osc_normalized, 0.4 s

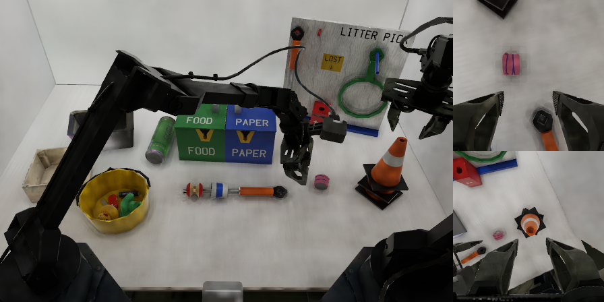R 296 -380 219, 22 -11 -97, -48 -88 -1, 47. L 308 -188 76, -9 -34 -94, -96 29 -1, 59. Camera -257 -6 697, 72 1 -70, 1 -100 0

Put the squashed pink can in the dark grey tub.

[0.000, 0.000, 0.000, 0.000, 0.000, 0.000, -0.43, 0.026, -0.053, -0.038, -0.083, 0.050, 0.060, -0.82]
